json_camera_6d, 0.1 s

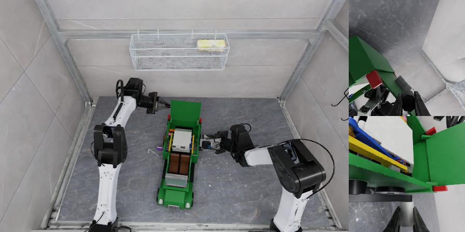R 161 101 976, -64 -20 74, 8 -98 -20, 17. L -39 -50 1001, 82 14 56, 11 -99 8, 18. Camera 899, 0 -63 -78
{"right": {"position": [0.161, 0.101, 0.976], "rotation": [-0.765, 0.070, -0.641, 0.079, -0.976, -0.201], "gripper": 0.017}, "left": {"position": [-0.039, -0.050, 1.001], "rotation": [-0.565, 0.007, 0.825, 0.112, -0.990, 0.084], "gripper": 0.018}}

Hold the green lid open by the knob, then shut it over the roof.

{"right": {"position": [0.160, 0.102, 0.980], "rotation": [-0.755, 0.069, -0.652, 0.080, -0.977, -0.195], "gripper": 0.000}, "left": {"position": [-0.039, -0.050, 1.001], "rotation": [-0.565, 0.009, 0.825, 0.111, -0.990, 0.086], "gripper": 0.000}}
